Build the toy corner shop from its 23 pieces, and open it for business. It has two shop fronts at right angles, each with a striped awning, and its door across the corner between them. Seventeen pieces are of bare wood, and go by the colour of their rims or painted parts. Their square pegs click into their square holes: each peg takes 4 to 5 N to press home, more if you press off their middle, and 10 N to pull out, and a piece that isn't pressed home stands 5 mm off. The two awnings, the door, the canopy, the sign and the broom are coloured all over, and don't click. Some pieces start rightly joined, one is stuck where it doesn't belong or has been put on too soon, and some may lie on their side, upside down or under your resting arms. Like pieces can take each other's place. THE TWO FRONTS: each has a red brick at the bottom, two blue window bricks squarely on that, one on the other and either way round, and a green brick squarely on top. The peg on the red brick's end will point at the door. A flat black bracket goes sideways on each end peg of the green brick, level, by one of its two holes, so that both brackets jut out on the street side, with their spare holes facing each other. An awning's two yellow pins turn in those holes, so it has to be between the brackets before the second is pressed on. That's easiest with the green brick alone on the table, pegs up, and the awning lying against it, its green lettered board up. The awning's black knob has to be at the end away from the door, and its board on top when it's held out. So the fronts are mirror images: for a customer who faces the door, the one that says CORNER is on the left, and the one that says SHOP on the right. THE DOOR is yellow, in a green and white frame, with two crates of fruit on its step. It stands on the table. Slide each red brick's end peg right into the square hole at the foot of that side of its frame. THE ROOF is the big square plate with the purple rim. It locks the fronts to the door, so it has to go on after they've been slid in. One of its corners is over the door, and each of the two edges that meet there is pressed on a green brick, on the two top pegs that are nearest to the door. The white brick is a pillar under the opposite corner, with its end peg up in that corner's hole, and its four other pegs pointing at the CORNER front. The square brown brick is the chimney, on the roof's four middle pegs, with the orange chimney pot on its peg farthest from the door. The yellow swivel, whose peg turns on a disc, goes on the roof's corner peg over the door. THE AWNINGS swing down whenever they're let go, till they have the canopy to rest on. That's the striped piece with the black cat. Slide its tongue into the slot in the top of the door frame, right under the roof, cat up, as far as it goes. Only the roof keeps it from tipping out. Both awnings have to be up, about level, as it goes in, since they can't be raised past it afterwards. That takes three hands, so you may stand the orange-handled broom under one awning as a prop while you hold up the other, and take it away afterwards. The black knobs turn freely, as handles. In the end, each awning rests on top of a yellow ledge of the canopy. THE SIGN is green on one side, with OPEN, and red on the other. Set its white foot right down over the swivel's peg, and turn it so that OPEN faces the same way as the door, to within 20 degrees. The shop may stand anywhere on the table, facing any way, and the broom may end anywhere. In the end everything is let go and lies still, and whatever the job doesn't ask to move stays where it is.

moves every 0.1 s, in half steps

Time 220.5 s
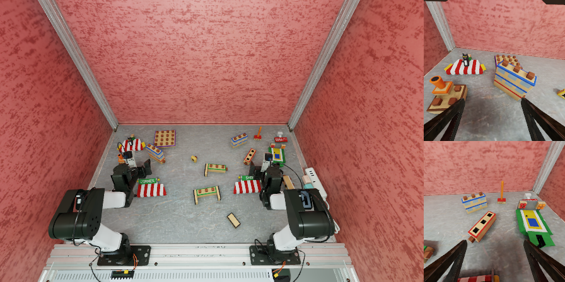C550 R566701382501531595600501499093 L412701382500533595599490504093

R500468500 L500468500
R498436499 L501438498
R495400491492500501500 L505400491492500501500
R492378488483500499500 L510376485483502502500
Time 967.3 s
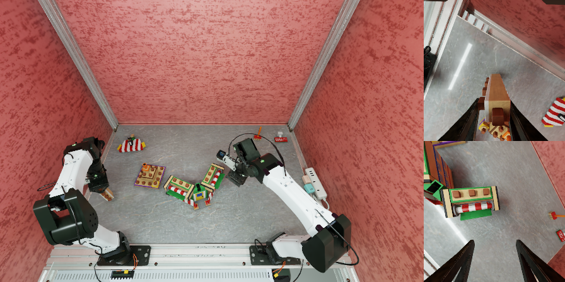C550 R526677354474587542553476582068 L383691339478597489450498587043

L500500487493500499490
L500502487493500499490
L500502487493500499490
L499500489493500499490
L499500489493500499490
L500500487493500499490
L499500489
L499500489
L499500489
L499500489
L501500490
L499500492
L499500494
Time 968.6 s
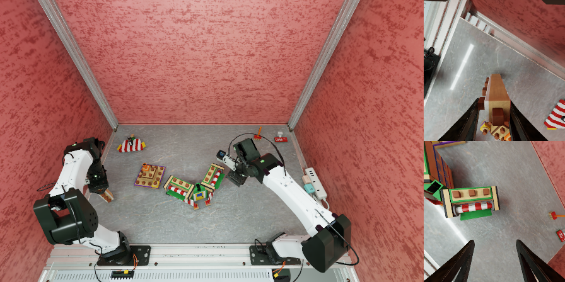C550 R526677354474587542553476582068 L383691338478597487450500587043

L501500496
L500498497
hold
L500510497
L501518498
L501520498
L500520503
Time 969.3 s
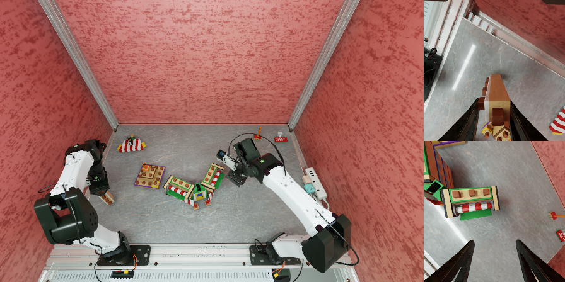C550 R526677354474587542553476582068 L384693336479597485450503587043

L498518509
L498516509
L498514509
L499514510
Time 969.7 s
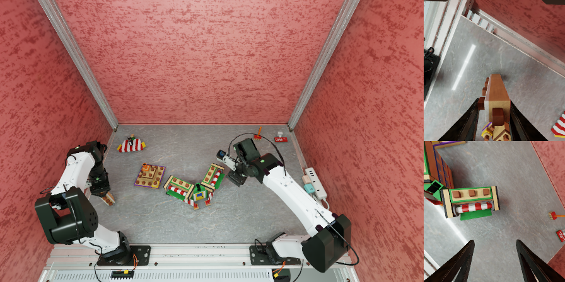C550 R526677354474587542553476582068 L384695336479597485450503587043

L498514509
L498514509
L498512509
L498508509
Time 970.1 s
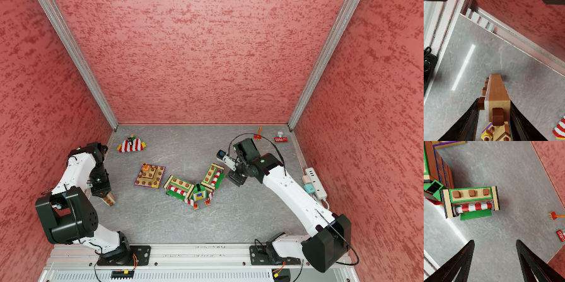C550 R526677354474587542553476582068 L384697336479597485450503587043

L498504509
L499504507
L499504507
L499504507
L499502507
L501502506
L501502506
L501502506
L501502506
L501502506
L501502506
L499502504
L499502504504500501528
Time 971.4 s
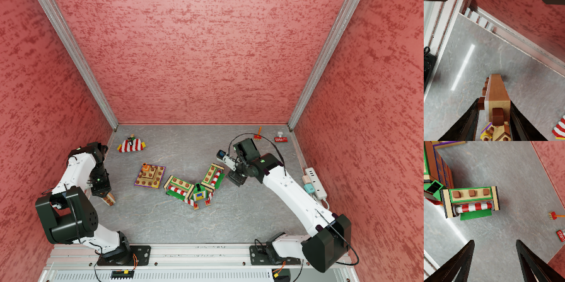C550 R526677354474587542553476582068 L383697336479597485450502587046

L497502503504500501528
L499502504503500500519
hold
hold
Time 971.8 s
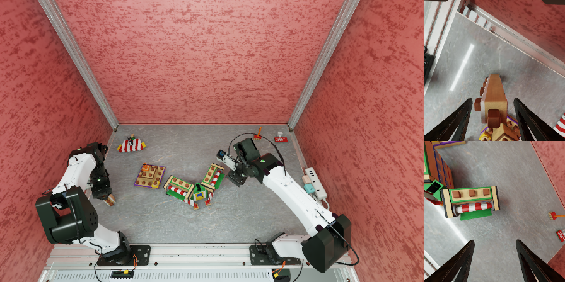C550 R526677354474587542553476582068 L383698337478597486450501587069

hold
L508466506
L515436510
L523410516504506501500
L530406514506512499500
